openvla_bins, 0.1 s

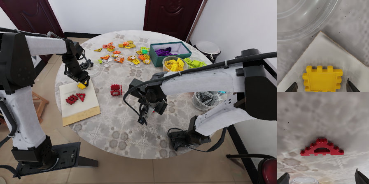R 75 70 590, 10 29 95, -86 -46 23, 90. L -346 -58 666, -7 58 81, 89 40 -21, 65. Camera 563, 8 -58 -81

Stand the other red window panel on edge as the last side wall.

128 128 128 128 128 128 254 128 129 122 126 127 129 182
